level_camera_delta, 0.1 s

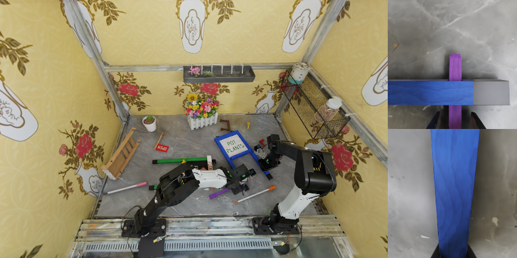R 397 871 436, -2 100 4, 92 0 39, 20. L 230 868 341, 44 87 23, 38 5 -92, 31. Camera 889, -1 76 65, 100 1 0

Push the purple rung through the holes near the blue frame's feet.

R500500500500500500480 L490484494500500500501
